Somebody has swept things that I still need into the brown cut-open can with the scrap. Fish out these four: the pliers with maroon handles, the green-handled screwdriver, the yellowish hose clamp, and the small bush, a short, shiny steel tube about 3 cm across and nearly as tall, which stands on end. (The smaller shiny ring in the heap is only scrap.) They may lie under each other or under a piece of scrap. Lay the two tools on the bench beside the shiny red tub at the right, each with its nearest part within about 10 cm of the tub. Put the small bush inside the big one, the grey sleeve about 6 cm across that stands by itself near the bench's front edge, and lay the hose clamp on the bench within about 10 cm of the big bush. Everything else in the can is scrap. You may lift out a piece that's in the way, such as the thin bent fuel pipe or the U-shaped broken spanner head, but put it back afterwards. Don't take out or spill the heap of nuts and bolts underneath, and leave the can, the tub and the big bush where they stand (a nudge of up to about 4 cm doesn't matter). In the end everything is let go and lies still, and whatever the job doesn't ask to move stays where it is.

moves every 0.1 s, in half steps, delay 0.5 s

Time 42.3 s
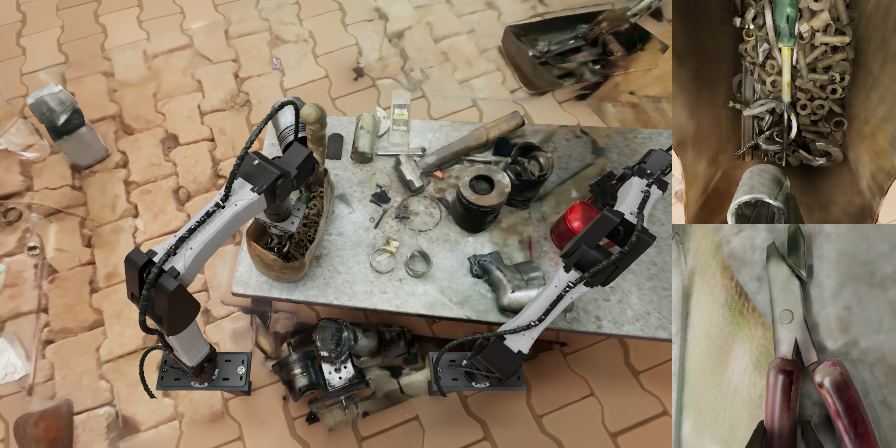C562 R678734396520587546559527424019 L468696356495598519593512466009

L499506502
L501506502
L500506500
L500506500
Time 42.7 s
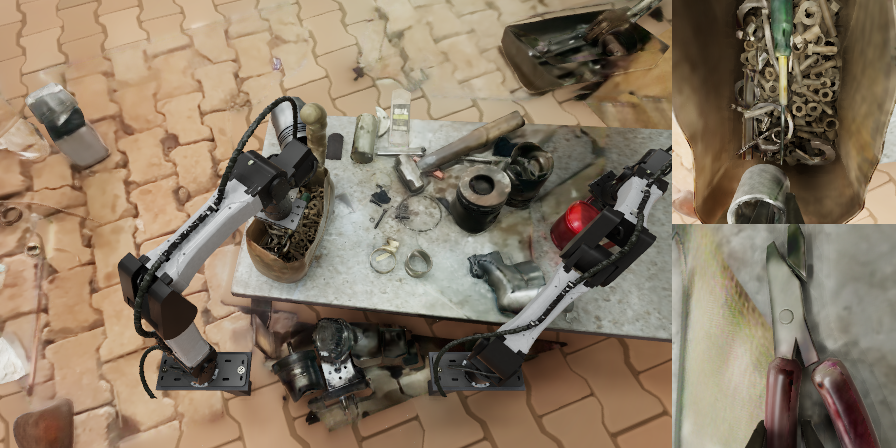C562 R678734396520587546559527424019 L469692356497597524593511465009

L500506500
L500506500
L500506500
L500506500
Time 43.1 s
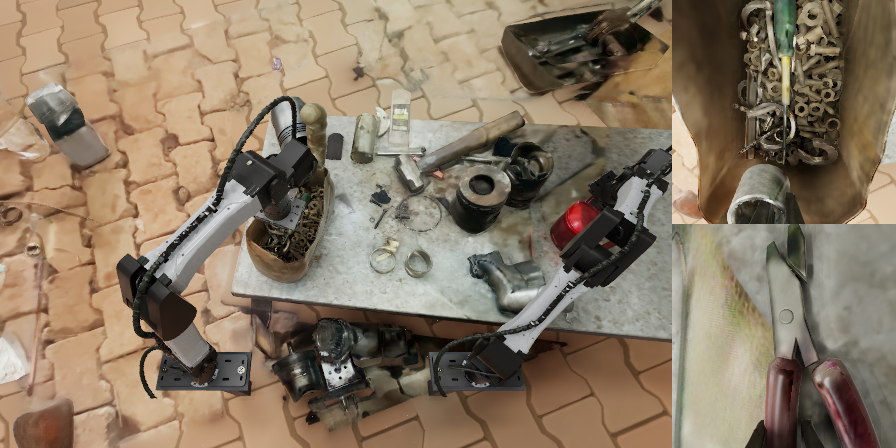C562 R678734396520587546559527424019 L469692356497597524593512466009

L500506500
R500500500500500500514 L500506500
R500500500500500500511 L500506500
R500478500500500500509 L521504492498506501492
R493464491 L539500485499512498492
R481448484493500506500 L566500477501518496492
R470440475490498509500 L581498478502522493492
R454438467489498511500 L589498484504522491492
R445432459488496510500 L595498490503522487492
R432426457488494510500 L598502494503522487492
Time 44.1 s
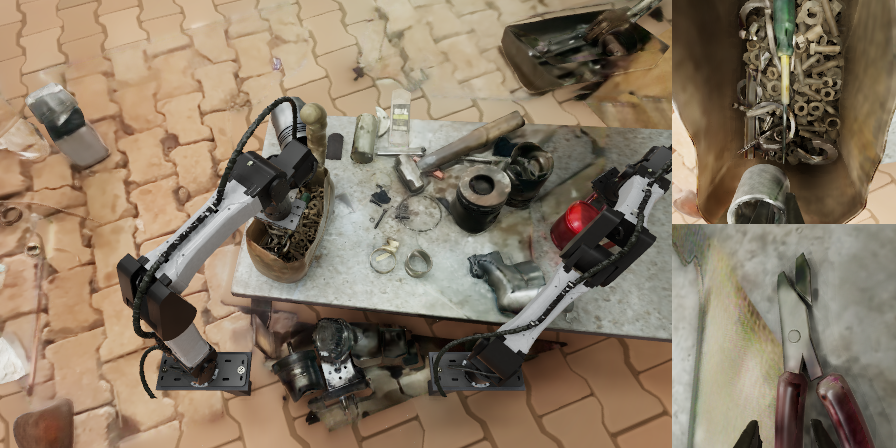C562 R681728398523584549560528425029 L470693355497597524592512463009

R424422459490492507500 L600504493502522485492
R414432459490490507500 L602508493502524485492
R407446457488490508500 L602508495502524485492
R404462454484490511500 L603510496502526485492
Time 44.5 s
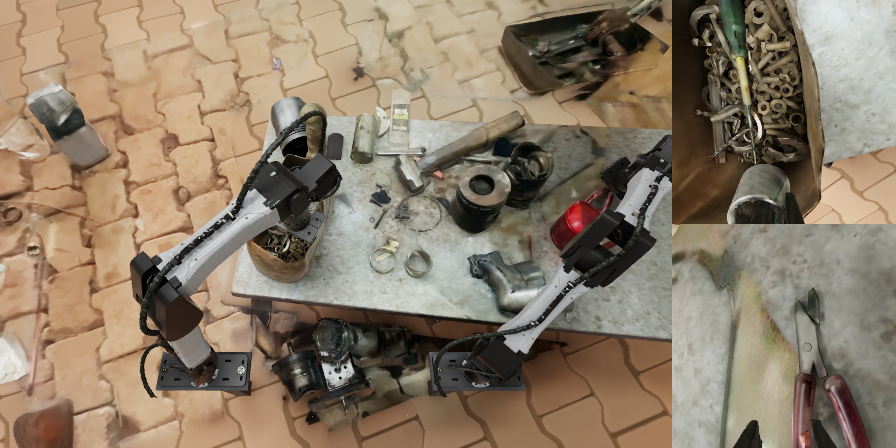C562 R680719397523584550560527425029 L482694350500597524587512452009

R406470451484490509500 L605512498502526485492
R403476450484490509500 L605514496502528485492
R400480445482490509500 L605512496502528483492
R400480447483488507500 L605514496502530483492
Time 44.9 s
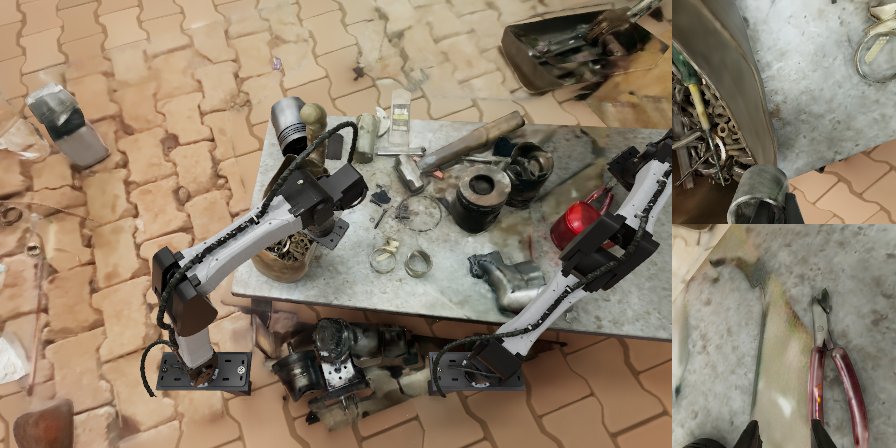C562 R672703395524582552564527428029 L495696348506597524582509443009

R400484445483488505500 L605512496502530483492
R397492443483488505500 L607514495503530482492
R397498441483488505500 L608514493503532482492
R397502441483488505500 L607514491503532482492
